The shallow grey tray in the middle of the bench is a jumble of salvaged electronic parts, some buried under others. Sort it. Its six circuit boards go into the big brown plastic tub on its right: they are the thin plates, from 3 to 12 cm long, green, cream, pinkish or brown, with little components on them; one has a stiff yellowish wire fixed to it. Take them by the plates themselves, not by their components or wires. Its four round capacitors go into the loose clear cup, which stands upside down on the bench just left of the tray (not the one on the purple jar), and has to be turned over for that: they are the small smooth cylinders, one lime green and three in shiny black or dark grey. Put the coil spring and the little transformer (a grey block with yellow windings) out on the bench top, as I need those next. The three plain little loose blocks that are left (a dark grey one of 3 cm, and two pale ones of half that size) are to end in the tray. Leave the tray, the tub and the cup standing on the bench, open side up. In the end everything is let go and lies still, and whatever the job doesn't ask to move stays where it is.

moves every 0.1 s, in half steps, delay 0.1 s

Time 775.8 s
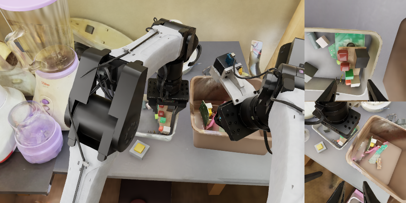C552 R537623335472583548588502547029 L511654360498600497600502492048

hold
hold
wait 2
L499512494
L497524490
L497534490
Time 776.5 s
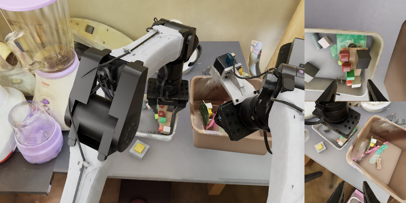C552 R537623335472583548588502547029 L510655360497600497600503492048

L497536492
L502522500
L502520502
L502520502
L500524498
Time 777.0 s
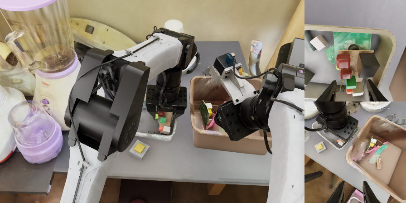C552 R537623335472583548588502547029 L509660359496600496600503492048

L500526498
L498528498
L498526498
L498526496
L498520496
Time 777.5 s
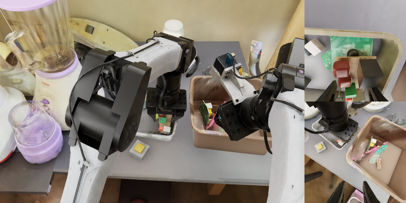C552 R537623335472583548588502547029 L509662360497600497600503492048

L499518494
L499516494
L499514494
L499512494
L499512494
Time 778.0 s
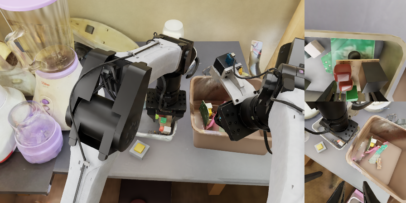C552 R537623335472583548588502547029 L509663360496600497600504492048

L501510494
L500508496
L502504496
hold
L500500498498502498495
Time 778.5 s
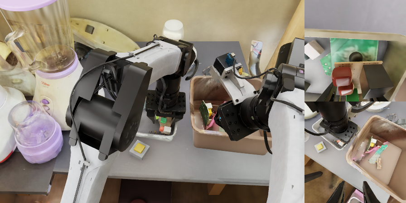C552 R537623335472583548588502547029 L509665359496600497600504492048

L500498498500502498495
L500488500500502498492
L498474502500502500492
L495444508502502500492
L495414512502502500492
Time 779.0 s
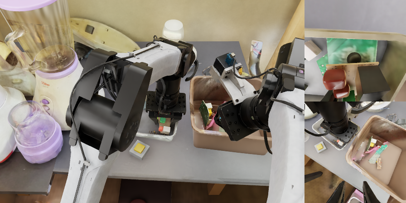C552 R537623335472583548588502547029 L509665359497600496600503492039

L497422512502502498495
L495442506502500498495
L492466497500500500506
L492472497
L494472503
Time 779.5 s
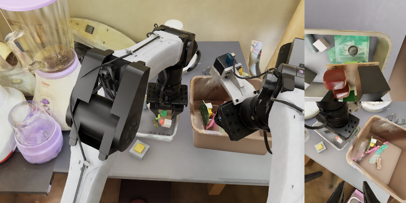C552 R537623335472583548588502547029 L510658360497600496600503491039

L495472506
L495472508
L497472510
L499474510506500499500
L501478506
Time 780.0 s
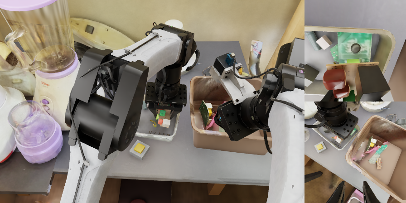C552 R537623335472583548588502547029 L509657360496600495600503491039

L502486504
L502494500
hold
hold
hold
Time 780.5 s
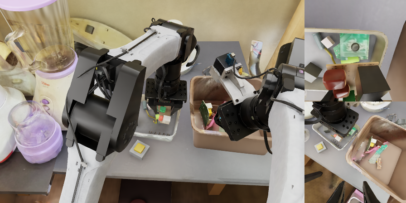C552 R537623335472583548588502547029 L509654360497600497600502491039

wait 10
L498476502510508499500
L496448502520516498500
L492432501530526497500
L492422505541532494500
L495442510545536494500
L497462514545538496500
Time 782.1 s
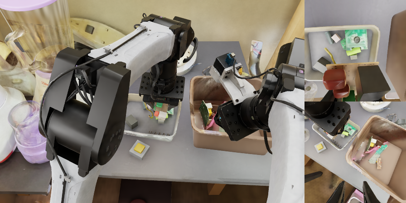C552 R537623335472583548588502547029 L506645358500600509598502481039

L500478520547540496500
L502484522549540494500
R488496503495506508500 L504478526551540492500
R475492508489514515500 L505468533555540493500
R469488511482520521500 L507464535557540491500
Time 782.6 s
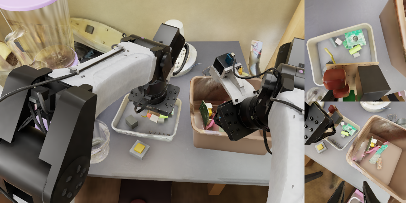C552 R536623335472583548588503547029 L504642355508595531591506460039

R471484513480524524500 L505464535555540491500
R475482510480528524500 L503468534555540491500
R475484508478528526500 L503468534555540489500
R473484506478528526500 L507468531555542487500
R471484508477528528500 L509464531555542487500
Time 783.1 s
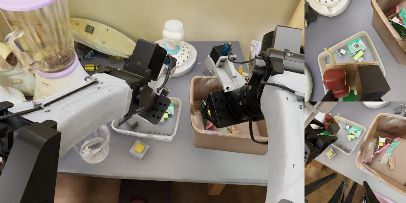C552 R530622337466584542592520534029 L501640355519584551581516443039

R469484507477528528500 L511460531557544487500
R467482507477528528500 L513458529559544487500
R467482509477528530505 L514456525559544487500
R467482507477528530505 L514454521560546485500
R467482507477528530507 L512450519562546485500
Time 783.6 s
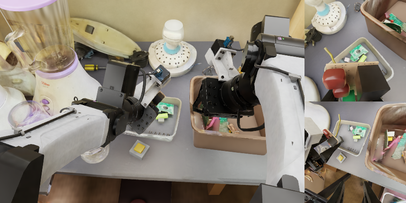C552 R525620339460584536592537515032 L498641356536568564568528432039

R467482509477526530505 L513450517562548485500
R467480509477526530507 L515448513563548487500
R467480509477526530505 L515448511563548487500
R465480509477526528507 L513454507563548489500
R465480509477526528505 L512462501559550489500
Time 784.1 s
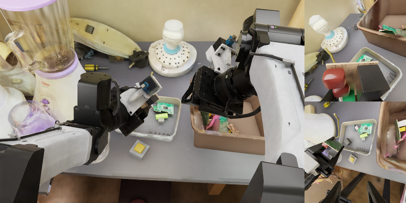C552 R520619341453582531586551494043 L496637358554546570555543429039

R465482511477526530507 L507452495557548491500
R467482511477526530505 L501440490557546491500
R467482511477526530507 L505444488545536494500
R467480513479526528505 L511464487530528497500
R467480513479526528506 L517484485518520498500
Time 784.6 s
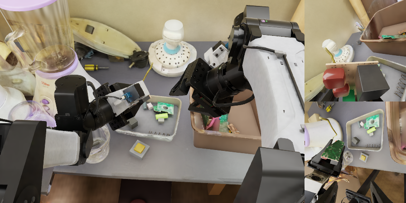C552 R514617342445579528574562474054 L494631359570526567544559432039

R467480515479526528500 L513494489512514497500
R466480519481526528500 L509498493508510499500
R466480521481526528500 L507502493506508499500
R468482521486522525500 L503504494504506498500
R472486520488518521500
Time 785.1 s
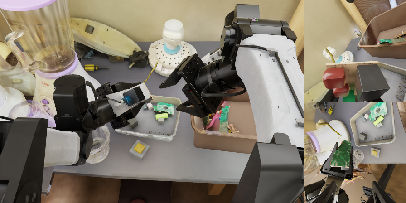C552 R508616343438574527559567454058 L496630358574521564540562433039

R474490518493514515500
R477494516493510513500
R479498516495508512500
R479502514493508511500
R483502513495508510500
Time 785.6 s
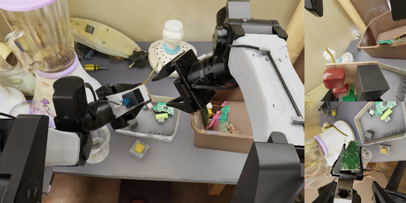C552 R504614346434570528550568447058 L496629358575520563539563433039

R487504507495504508500
R493504505497502506500
R496504504
R496504504
R496504502
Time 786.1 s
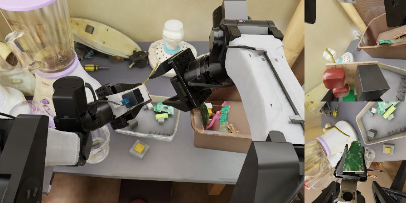C552 R502614347433569529547569444058 L496629358575520563539563433039

R496504502
hold
hold
hold
hold
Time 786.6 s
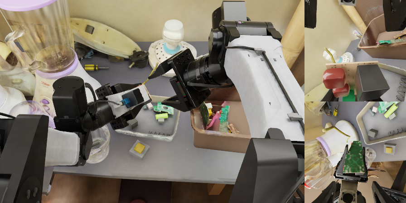C552 R502614347432568528546569444058 L496629358575520563539563433039

hold
R494508503502502500500
R485516507504504500500
R481520508
R483512513506504499500
R488502517508504497500
R492500517508504497500
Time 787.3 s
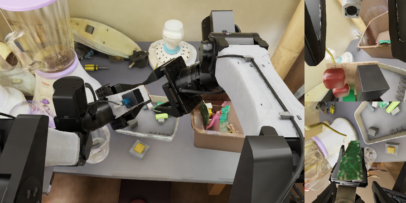C552 R498619347431567527545569443058 L496630358575520563539563433039

R495504516507504495500
R501504512505504494500
R501506512505504494500
R499510512503504494500
R501510510503504494500
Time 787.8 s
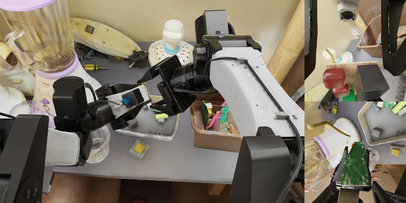C552 R495619348431566529545570445058 L495630358575520563539563433039

R503508510503504494500
R505508510503504494500
R505506508503504494495
R505508507501504494495
R507506507501504494492
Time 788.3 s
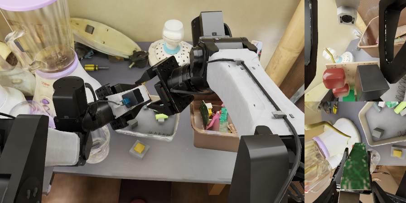C552 R494620349431566529545571445055 L495630358575520563539563433039

R507506507501504494492
R507504507503504494492
R507504507503504494492
R508504505502502496492
R506502505500502498492
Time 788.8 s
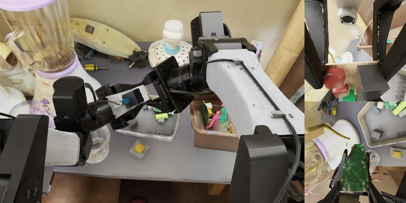C552 R495621349432567530545570444043 L495630358575520563539563433039

R506502503502502498495
R504502502502502498495
R504500502502502498506
R504498504 L502496502
R504498504 L502496502
